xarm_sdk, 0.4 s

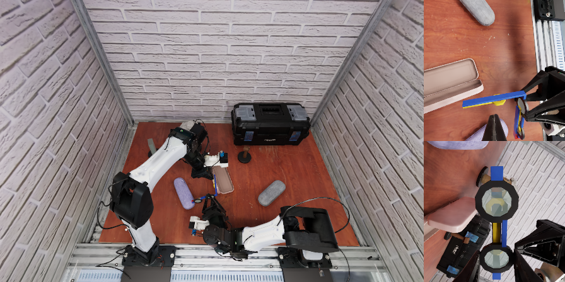R 188 66 142, 96 23 -13, 0 50 87, 37. L 257 69 196, -18 -51 -84, -98 3 19, 0. Camera -116 73 900, 62 -1 -78, 1 -100 2
right.set_servo_cartesian([187.5, 66.3, 142.4, 98.8, 28.8, 107.6])
right.set_gripper_position(344)
left.set_servo_cartesian([257.3, 69.0, 196.3, 167.4, -30.2, -85.2])
left.set_gripper_position(0)

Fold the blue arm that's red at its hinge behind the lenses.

right.set_servo_cartesian([187.7, 66.2, 142.4, 98.8, 28.8, 107.6])
right.set_gripper_position(214)
left.set_servo_cartesian([273.3, 46.4, 206.4, 166.3, -29.2, -84.0])
